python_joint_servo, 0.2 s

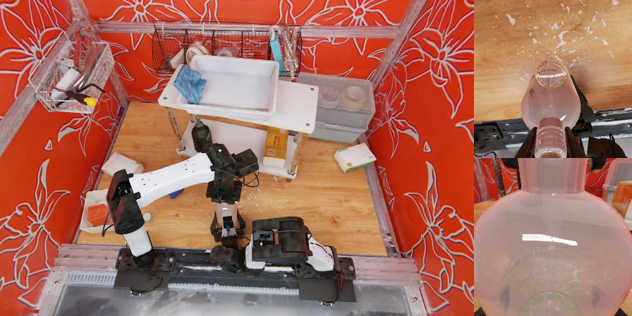R joints 91 123 38 62 80 23, 159 35 52, 98 17 -7, 17 -98 1, 74. L joints -60 100 92 -82 -1 -53, 165 36 154, 0 0 -100, -10 -99 0, 25. Camera -173 -21 932, 55 3 -84, 5 -100 0
right.servo_j([1.584, 2.155, 0.660, 1.083, 1.403, 0.407])
right.gripper.move(0.074)
left.servo_j([-1.039, 1.746, 1.597, -1.427, -0.009, -0.928])
left.gripper.move(0.025)

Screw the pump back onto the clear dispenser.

right.gripper.move(0.033)
left.servo_j([-1.043, 1.745, 1.580, -1.416, -0.003, -0.745])
left.gripper.move(0.000)
